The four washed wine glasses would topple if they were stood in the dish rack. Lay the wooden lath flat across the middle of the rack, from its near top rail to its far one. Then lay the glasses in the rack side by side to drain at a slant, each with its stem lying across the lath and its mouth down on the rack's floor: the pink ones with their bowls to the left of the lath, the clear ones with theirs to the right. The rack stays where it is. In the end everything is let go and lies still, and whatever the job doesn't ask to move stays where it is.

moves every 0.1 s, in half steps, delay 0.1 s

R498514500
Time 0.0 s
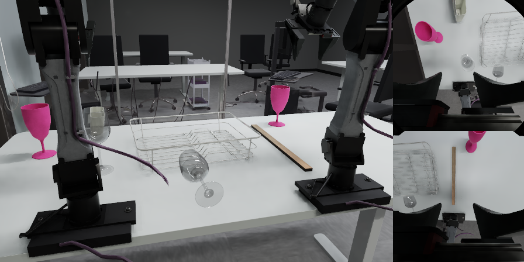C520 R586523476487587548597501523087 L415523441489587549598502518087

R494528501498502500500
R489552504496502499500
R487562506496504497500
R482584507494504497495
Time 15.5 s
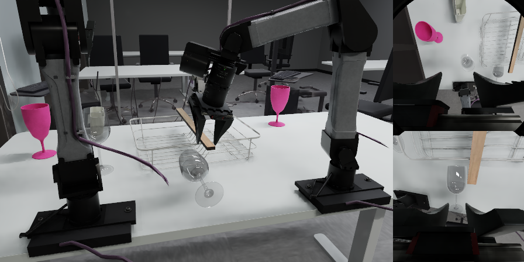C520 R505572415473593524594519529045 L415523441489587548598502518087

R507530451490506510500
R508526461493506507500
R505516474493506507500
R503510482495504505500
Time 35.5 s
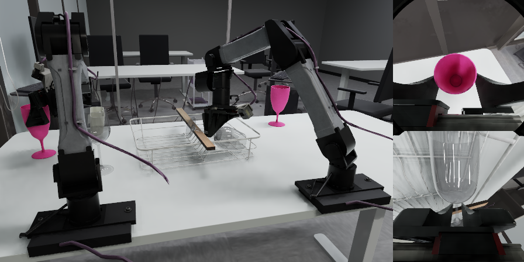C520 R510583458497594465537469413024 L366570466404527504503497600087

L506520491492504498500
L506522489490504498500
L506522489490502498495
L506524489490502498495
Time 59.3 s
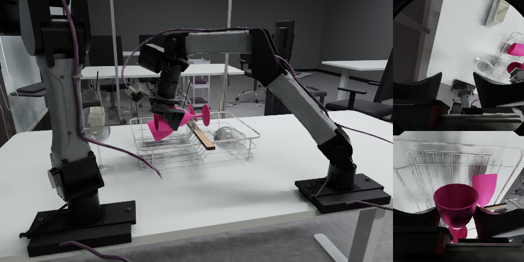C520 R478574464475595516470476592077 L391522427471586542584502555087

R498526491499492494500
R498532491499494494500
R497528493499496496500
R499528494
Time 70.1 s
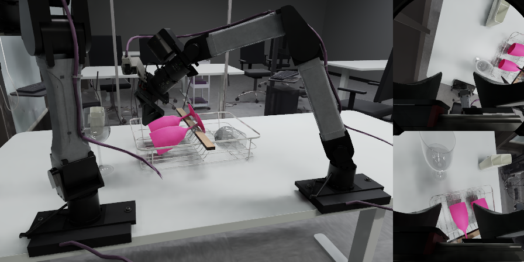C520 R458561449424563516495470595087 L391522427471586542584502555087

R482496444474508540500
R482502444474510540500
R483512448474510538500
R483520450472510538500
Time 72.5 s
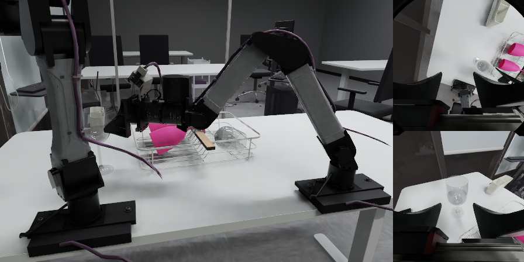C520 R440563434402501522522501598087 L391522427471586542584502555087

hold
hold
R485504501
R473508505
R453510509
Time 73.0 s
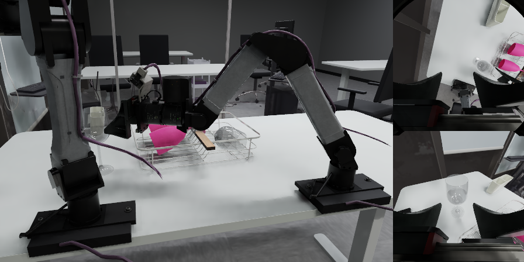C520 R440566434402503522522501598087 L391522427471586542584502555087

R441496511499498504500
R451482509501498506500
R458482508500498508500
R460484509501498506500
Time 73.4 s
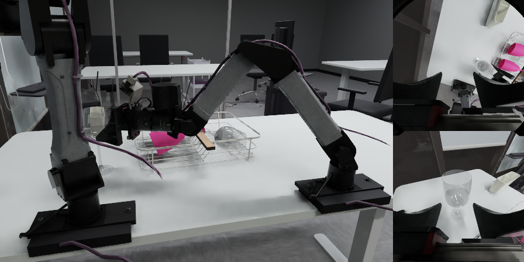C520 R433570436402503522522501598087 L391522427471586542584502555087

R460488509
R468484506
R472480507501498506500
R474478507501498506500
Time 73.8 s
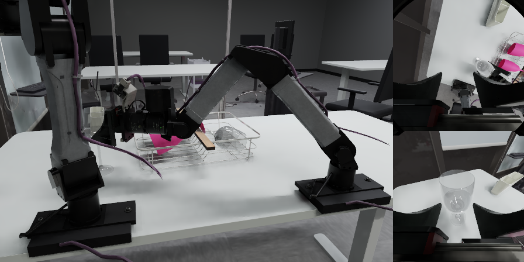C520 R429571436402503522522501598087 L391522427471586542584502555087

R472482507501498506500
R475484505
R475484503
R475482505
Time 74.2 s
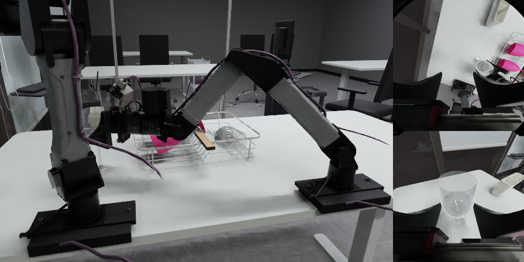C520 R426572437402502522522501598087 L391522427471586542584502555087

R479478504
R485478503
R487478502
R487476504
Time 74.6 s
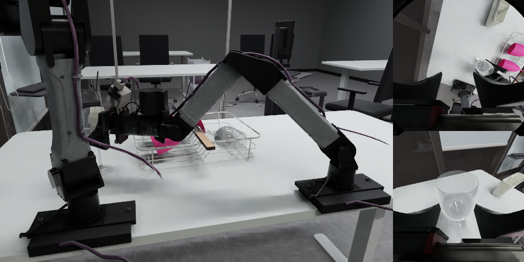C520 R425573437402502522522501598087 L391522427471586542584502555087

R489476504501498504495
R489476504501498504495
R492480500501498504494
R494488499500498502494
R498494500500498500494
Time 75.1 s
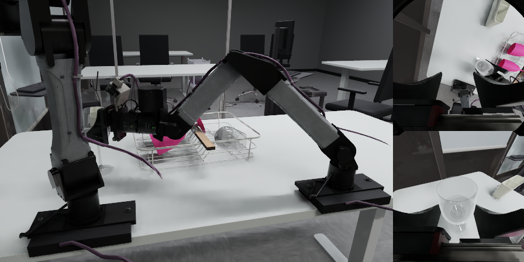C520 R424570437402501522522501598079 L391522427471586542584502555087

R498496500500498500494
R498498500500498500494
R500498498500498500495
R500498500500498500495
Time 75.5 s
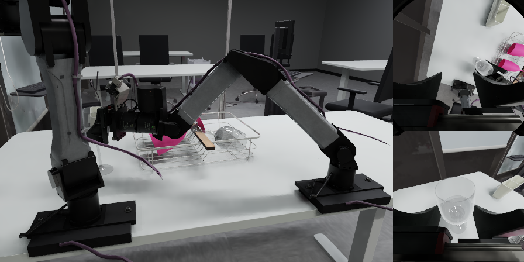C520 R423570437402501521522501598077 L391522427471586542584502555087

R500498500500498500507
hold
hold
hold
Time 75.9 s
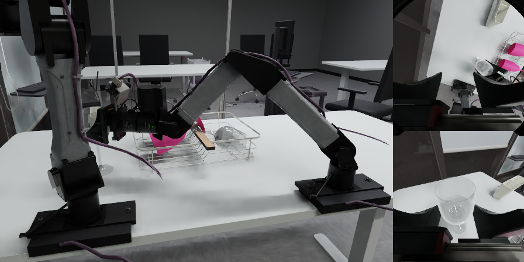C520 R423570437402501521521501598077 L391522427471586542584502555087

hold
R500486500500500502500
R500474500501500504500
R502460500
R502448500
R502430500501500506500
R504412499500500508500
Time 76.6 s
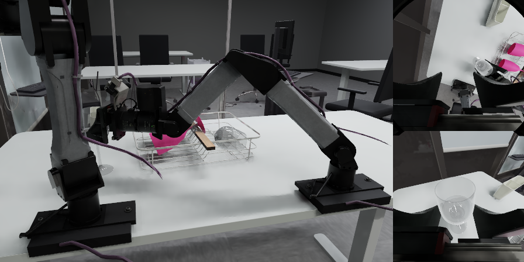C520 R423570437402503520520501598077 L391522427471586542584502555087

R509382504498504510500
R510352510495508513500
R516338521484516519500
R521332530473524523500
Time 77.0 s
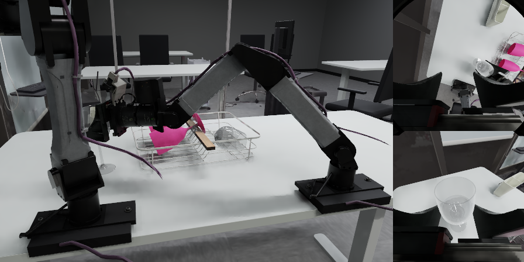C520 R424566437403510520521504598077 L391522427471586542584502555087

R529350538465530524500
R534368545459534521500
R539386550457536520500
R541390553457538520500
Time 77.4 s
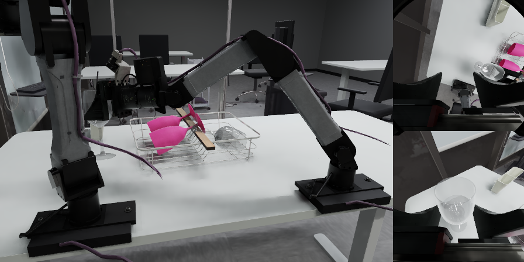C520 R427558439405515528530520593077 L391522427471586542584502555087

R545390551457540520500
R547386552457540520500
R549382552457540522500
R553382553459540523500
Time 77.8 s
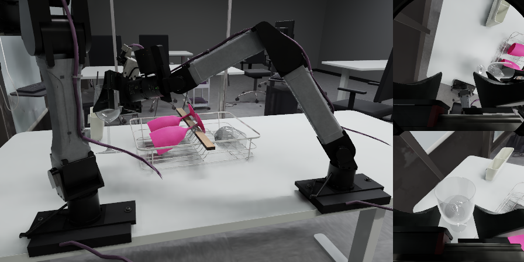C520 R434555445412528539548540578077 L391522427471586542584502555087

R557388554459540523500
R559394552461540521500
R562400550462540519500
R564404551462538517500
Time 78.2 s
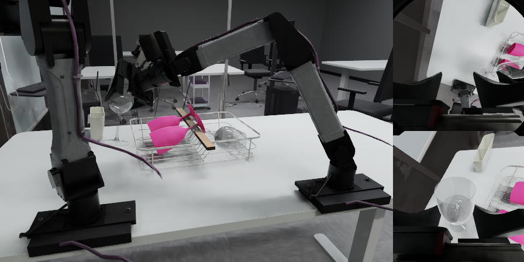C520 R443552451421541546561554558077 L391522427471586542584502555087

R566408549464538518500
R566410549464538518500
R568414548464538518500
R567418545466538518500
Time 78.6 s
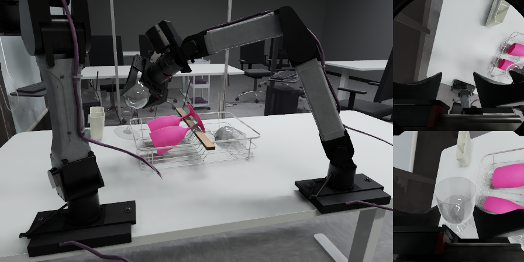C520 R454551458433555549573560532077 L391522427471586542584502555087

R567422543466536516500
R567426541466536516500
R567432541468536516500
R568436539469536514500
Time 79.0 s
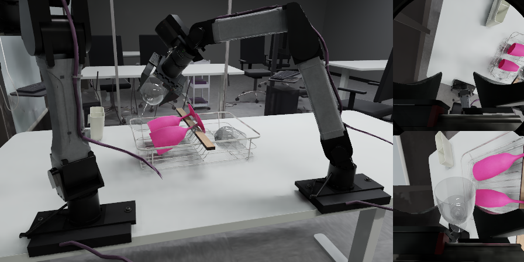C520 R466551464444568547579561505077 L391522427471586542584502555087

R566442537469536512500
R562446538471534511500
R560452538471534511500
R560460538472534509500
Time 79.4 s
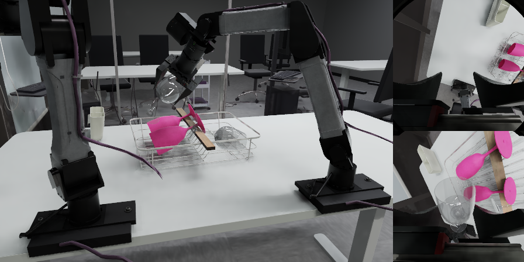C520 R478551470456579542580556478077 L391522427471586542584502555087

R560472536470534507500
R558480536471534505500
R558488538471536505500
R556496537469536502500
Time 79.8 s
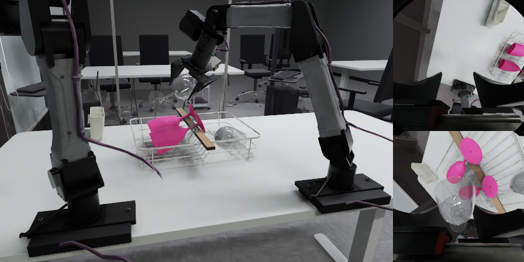C520 R489549475464587534574549454077 L391522427471586542584502555087

R558510538467536500500
R556516537467534500500
R556520535467534500500
R554522535468534498500
